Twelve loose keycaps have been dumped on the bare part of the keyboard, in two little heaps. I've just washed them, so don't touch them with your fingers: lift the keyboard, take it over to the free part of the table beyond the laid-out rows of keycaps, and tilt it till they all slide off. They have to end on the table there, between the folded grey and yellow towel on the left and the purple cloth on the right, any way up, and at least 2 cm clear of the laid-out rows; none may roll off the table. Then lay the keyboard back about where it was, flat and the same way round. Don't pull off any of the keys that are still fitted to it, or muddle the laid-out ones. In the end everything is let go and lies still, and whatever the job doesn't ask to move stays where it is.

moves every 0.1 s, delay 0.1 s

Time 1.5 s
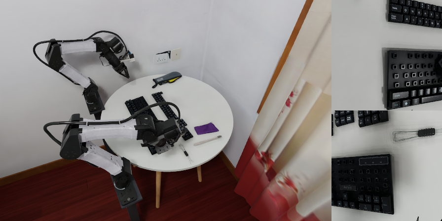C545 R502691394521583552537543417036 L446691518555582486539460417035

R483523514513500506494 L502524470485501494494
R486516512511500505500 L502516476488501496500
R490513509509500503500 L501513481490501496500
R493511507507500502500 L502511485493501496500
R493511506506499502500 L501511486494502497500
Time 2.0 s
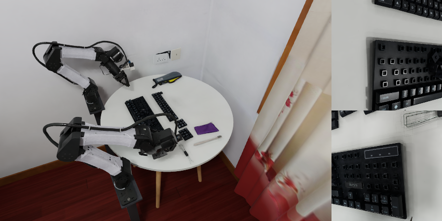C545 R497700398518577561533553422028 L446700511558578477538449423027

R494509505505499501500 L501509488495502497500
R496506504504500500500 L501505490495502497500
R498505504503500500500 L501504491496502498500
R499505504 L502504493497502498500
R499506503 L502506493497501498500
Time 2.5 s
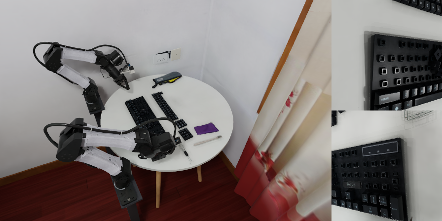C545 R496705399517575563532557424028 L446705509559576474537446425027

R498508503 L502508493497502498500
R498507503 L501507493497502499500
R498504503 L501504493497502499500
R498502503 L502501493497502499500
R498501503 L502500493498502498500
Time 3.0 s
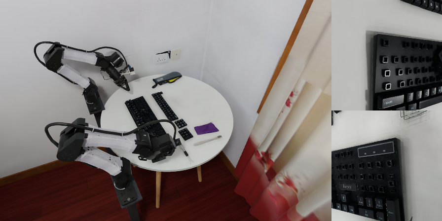C545 R496707399517575564532557424028 L446707509560576474537445425027

R498501503 L502499494498502498500
R498500503 L501499494498502499500
R498500503 L501498495
R499500502 L501499496
L500499498
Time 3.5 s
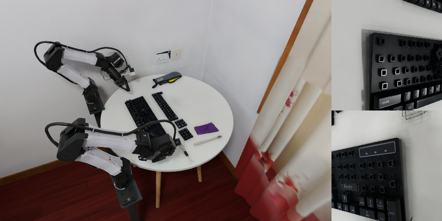C545 R496707399517575564532558425028 L446707508560575472535444425027

hold
hold
hold
R506512506 L505511502500499499500
R512525512500498500500 L510523503
R508527510499499503500 L508526501499498502500
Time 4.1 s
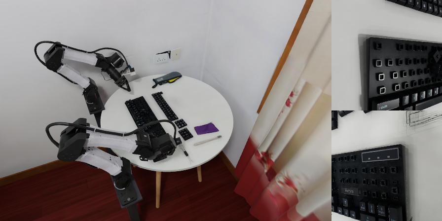C545 R499708401519573566536558427028 L448708508563573473533443424026

R503528505498501505500 L504527499498498504500
R505524504 L505526501499498503500
R503521503498502502500 L504523502500498503500
R500520501497502502500 L501521501500498504500
R501514500497502501500 L500515501501498504500
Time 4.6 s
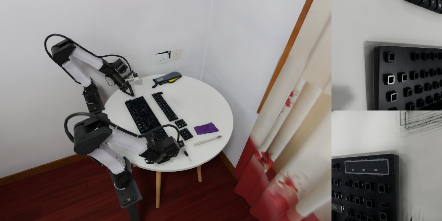C545 R501719405515572567535560428028 L452718507562572470533442426026

R500512499497502501500 L500513501501498503500
R500511498497502501500 L500512501501498503500
R500510499497502501500 L499512501501498503500
R500509500497502500500 L500511501502498503500
R500508500497502500500 L500509500502498503500
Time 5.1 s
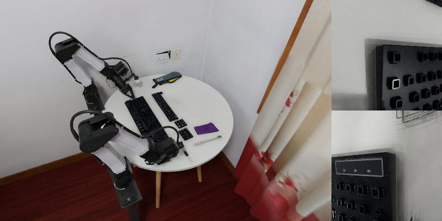C545 R500722407515572567535560428028 L453721506562573470533441426026

R498507500497503501500 L500507500502498503500
R497507499496503502500 L500506500502497503500
R497507499496503502500 L501505500502497502500
R497507498496503501500 L501505500502497502500
R498507498496503501500 L501505501502497502500
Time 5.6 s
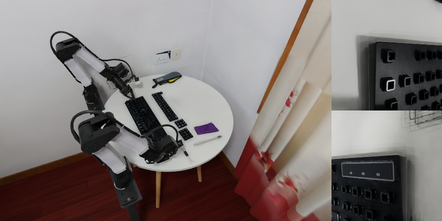C545 R500722409515572568536560429028 L453722504561573470533441426026

R497507498496503501500 L501504500502498502500
R496507499496502502500 L500504499501498502500
R494507500496501502500 L500504497
R493507500497501502500 L500504495
R493507501497501502500 L500504494
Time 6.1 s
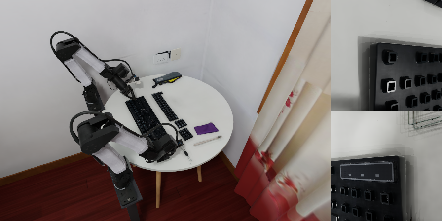C545 R501722409517573567535559427028 L454722504562574473535443426026

R492507500498500503500 L499504493
R491507499498500504500 L498504493498502502500
R490507499499499504500 L497504493498502502500
R490507499499499504500 L497504492498502502500
R490507499499499504500 L497504493498502502500
R490507499499499504500 L497504493498502502500
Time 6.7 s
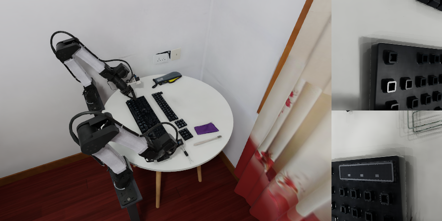C545 R501722410519573566535558426028 L455723505563574475536444425026

R490507499499499504500 L497504493497502502500
R490507499499499504500 L497504493498502502500
R490507499499499504500 L497504493498502502500
R490507499499499504500 L497504493498502502500
R490507499499499504500 L497504493497502502500
R490507499499499504500 L497504493498502502500
R490507499499499504500 L497504493498502502500
R490506499503499506500 L497504493494503500500
R491505498507499508500 L496504494490503498500
R490504498511499511493 L495504494485503496495
R490503498513498512493 L493504493482503495495
R489503498514497511493 L493504492482504495494
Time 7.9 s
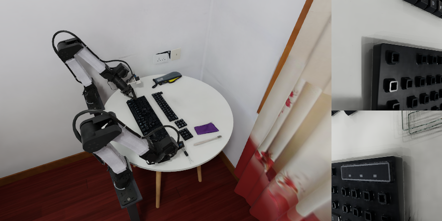C545 R502723409517569571531564430023 L456723505566569471535437430023

R489503499516496510500 L492504492482504495500
R488503500511496508495 L492504491486505497495
R488504501506496506500 L492504490491505499500
R488504500503496504492 L492505491494505500493
R488505500503497504493 L492505491495504501494
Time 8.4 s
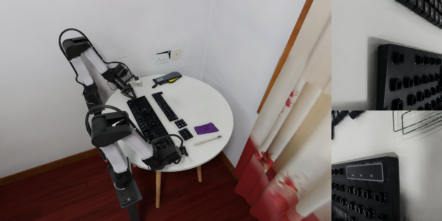C545 R502723408513560579526575439015 L456723507570560462531426440015

R488504501503496504500 L493504490495504500500
R488502502503496504500 L493503489496504500500
R488502502502497504500 L493503489495504501500
R488502502502497504500 L493503489495504501500
R488502502502497504500 L493503489495504501500
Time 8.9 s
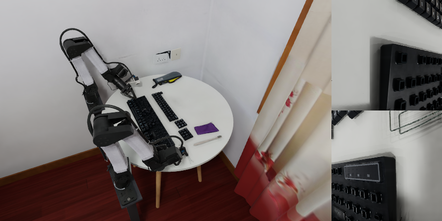C545 R502724408513559580527575440011 L455723507571560462530426440011

R488502502502497504500 L493503490496504501500
R490502502502497504500 L493503490496504501500
R490502502502497504500 L493503490496504501500
R490502503502497504500 L494503490496504501500
R490502503501498504500 L494503490496504501500
R490502503501498504500 L494503490495504501500
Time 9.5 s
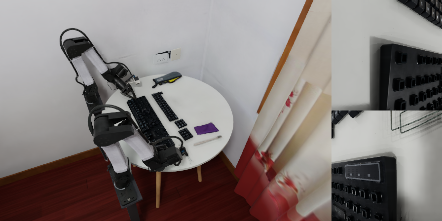C545 R502724408513559580528575440010 L455723507571560462530426440011

R490502503501498504500 L494503490495504501500
R490502503501498504500 L494503490496504501500
R490502502501498504500 L494503490496504501500
R490502502501498504500 L494503490496504501500
R490502503501498504500 L494503490496504501500
R490498505501498504500 L497499489496504501500
R491495507501498504500 L500495489496504502500
R492489508501498504500 L502489490496504501500
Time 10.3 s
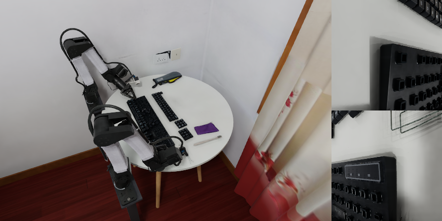C545 R502724408513559580527575440010 L455723507570559461530426440011

R493484508502498503500 L503483490497504500500
R497477510503497502500 L507477491497504498500
R503470512505497500500 L511470493498504496500
R509464515507497498500 L517464496498505493500
R514458517508496496500 L521458498498505491500
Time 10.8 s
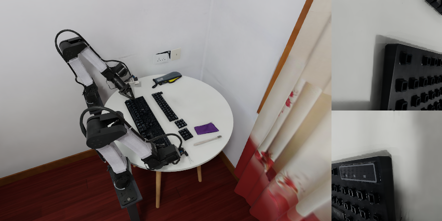C545 R498723406509565576520573435010 L452722506565566461538428442011

R516457518509496495500 L523457498498505490500
R516459517509496494500 L522459498498505489500
R512466515509497494500 L519465497498505490500
R509471514509497495500 L516470495498505491500
R507473513508497495500 L515473495498505490500
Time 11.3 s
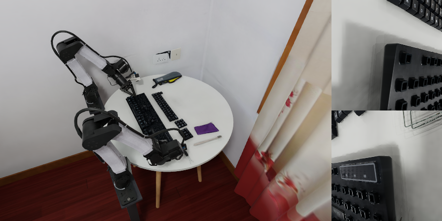C545 R501717408508565576520573435010 L455717507565566461538428442011

R507474513508496495500 L514474495498505490500
R507474513508496495500 L514474495498505490500
R508474513508496495500 L514474495498505490500
R505478512508497496500 L512477494497505492500
R500485509507497499500 L508484492496505494500
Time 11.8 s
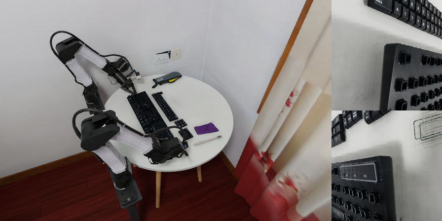C545 R503714409511563577523574437010 L457714508567563462535428440011

R496491507505497501500 L504490490496505496500
R496493507505497501500 L502492489496505497500
R496492507505497501500 L501493490496504497500
R496493507505497501500 L502492490496504497500
R496492507505497501500 L502493489496504497500
R496493507505497501500 L501493489496505497500
R496492507505497501500 L501493489495505497500
R496492507505496501500 L501493489496505497500
R496492507505496500500 L501493489496505497500
R496493507505497501500 L501493489496505497500
R495493507505497501500 L501493489496505497500
R495493507505497501500 L501493490496505497500
R502493512505496501500 L507493494496504497500
R508493517505496501500 L513493499496504497500
R518494525505496501500 L522494507495504498500
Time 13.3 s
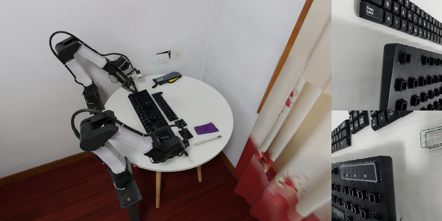C545 R505712410512562578524574437010 L459712509569562463533427440011

R523496530504496503500 L528496513494504499500
R516497526503496504500 L523496509495504498500
R518496527502497505500 L523495510495504498500
R521496529502497505500 L526495512494504499500
R525497532502497506500 L529495515494505500500
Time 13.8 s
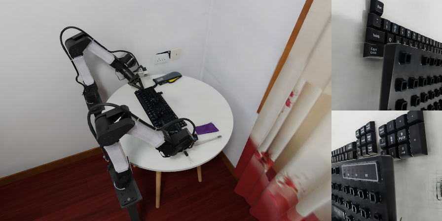C545 R516711418510562578525575438010 L469711517568563463536427441011

R526498532501497507500 L529496514493505502500
R527498533499497508500 L529496514493504503500
R525498531499497507500 L527497513493504503500
R525497531498497509500 L527497513492504505500
R524498530496497512500 L528498513491504507500
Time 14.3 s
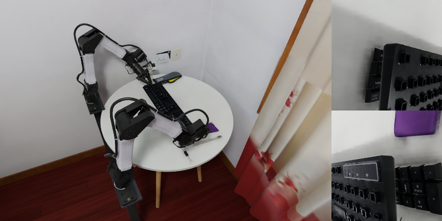C545 R530710428504564577519575437010 L482709527563566461542428445011

R517499524498497508500 L521500507492504504500
R515498523497498509500 L519498506491504506500
R512498521494498513500 L515498504489503510500
R511499520496498510500 L515499503491503507500
R509499518496497510500 L513499501491503507500
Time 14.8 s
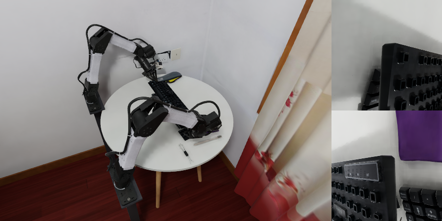C545 R539708434492569572506573431010 L490708533553571454553430452011

R505499515494497514500 L509499499489503512500
R506498515493498514500 L510498499489502513500
R506497515493499513500 L511498499490500513500
R505496514492501513500 L510498499491499514500
R505498513491502513500 L510499499491498516500
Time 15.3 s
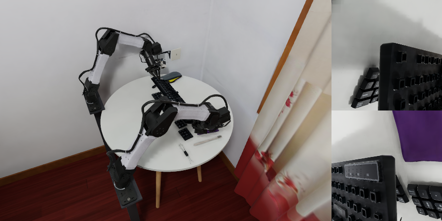C545 R542705436477572565491565425010 L494704535540574446565436460011

R505500513490502514500 L510502498492498517500
R506501512489502514500 L509504497492497518500
R504505511492501508500 L507508495495499513500
R502508509496500503500 L505510494497500507500
R497508506497499502500 L501511492498501505500
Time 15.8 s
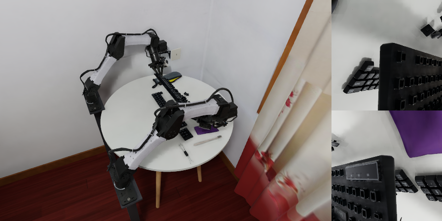C545 R545701439467574558478554419010 L497700537529576441577445467011

R496508506498499502500 L499510491498501505500
R496509506 L499510491498501505500
R495510506498498502500 L499510491498501505500
R495508506 L500509492498501503500
R496504505 L501505492497501502500
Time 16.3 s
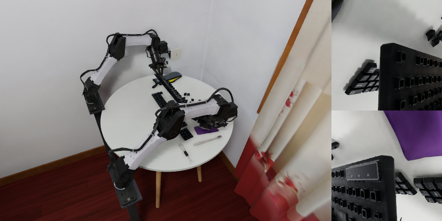C545 R546703439467575557477552418010 L497702537527577442579448468011

R496500505 L501502492497501501500
R496500505 L502502492
R496501505 L502502492
R496501505 L502502492
R496501505 L502502492
R496500505 L502502492
R496500505 L502502492
R496500505 L502502492
R496501506 L502502493
R496501506 L502502493
R495495505502499499500 L501496492498501499500
R494490505503499498500 L500490492499501497500
R490486502504498495500 L497487490501501494500
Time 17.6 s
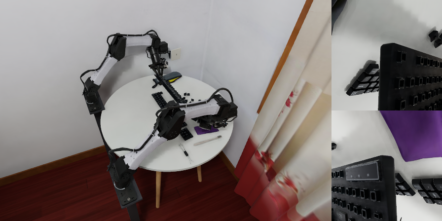C545 R546703439466576556477551417010 L497703537526577442580449468011

R486481500506498492500 L494483487502502490500
R477477493509498487500 L484480480504502486500
R470475488512497483500 L478477476506503481500
R462480482512497484500 L470480469506504481500
R458486478512496485500 L467485466505504482500
